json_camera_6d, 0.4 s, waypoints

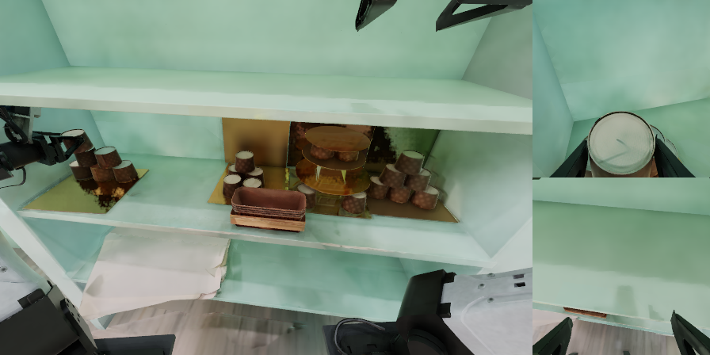R 155 -178 240, -4 -1 100, 100 -2 4, 92. L -532 -105 585, 31 -45 84, 95 22 -23, 56. Camera 402, 2 -83 -56
{"right": {"position": [0.155, -0.178, 0.240], "rotation": [-0.021, -1.000, -0.012, 0.999, -0.021, 0.036], "gripper": 0.092}, "left": {"position": [-0.532, -0.105, 0.585], "rotation": [0.077, -0.864, -0.498, 0.948, 0.218, -0.230], "gripper": 0.056}}

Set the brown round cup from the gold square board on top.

{"right": {"position": [0.155, -0.178, 0.240], "rotation": [-0.019, -1.000, -0.013, 0.999, -0.019, 0.036], "gripper": 0.092}, "left": {"position": [-0.524, -0.116, 0.609], "rotation": [0.038, -0.887, -0.461, 0.967, 0.148, -0.207], "gripper": 0.055}}
